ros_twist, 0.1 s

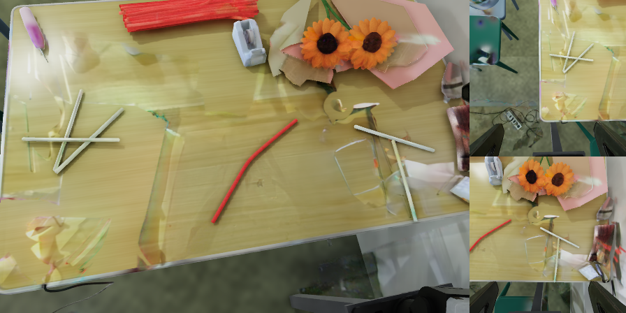R 273 -356 307, 49 0 -87, -1 -100 -1, 92. L 270 351 311, 49 -2 -87, -2 -100 1, 92. Camera 119 36 621, 34 -14 -93, -18 -98 9

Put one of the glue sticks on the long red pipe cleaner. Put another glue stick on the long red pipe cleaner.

right_twist: {linear: {x: 0.043, y: -0.016, z: -0.131}, angular: {x: -0.19, y: 0.27, z: 0.64}}
right_gripper: {position: 0.083}
left_twist: {linear: {x: 0.084, y: -0.029, z: -0.112}, angular: {x: -0.21, y: 0.20, z: 0.74}}
left_gripper: {position: 0.085}
